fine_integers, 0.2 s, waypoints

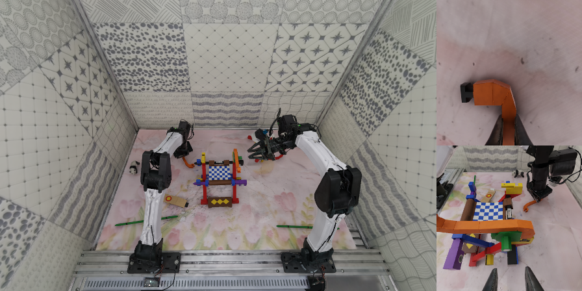R 372 -91 233, -1 87 -49, 100 2 1, 30. L 523 256 17, 24 11 -97, 45 -89 0, 13. Camera -118 57 881, 64 -1 -77, 0 -100 0
37213,-9137,23313,-15517,-15921,-9211,2991,52293,25564,1734,-29757,-7023,-3977,1280

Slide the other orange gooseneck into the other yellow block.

37192,-9129,23328,-15505,-15910,-9213,3092,52169,25578,4571,-29748,-7035,-4022,0
